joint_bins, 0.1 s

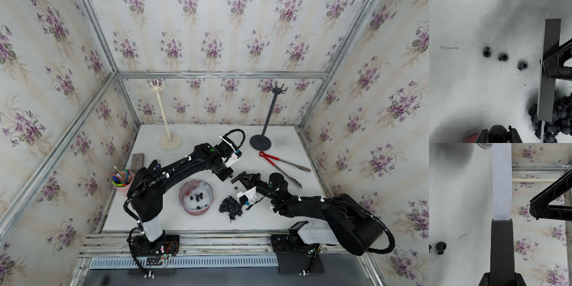R joints 30 76 13 47 -22 -94, 262 -78 126, 59 77 -24, 16 17 97, 17. L joints -48 99 86 -55 2 4, 266 1 154, 23 -29 -93, -79 -62 0, 18. Camera -159 62 874, 65 -1 -76, -1 -100 1

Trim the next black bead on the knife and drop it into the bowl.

128 128 128 128 128 128 0 123 130 129 128 128 126 32
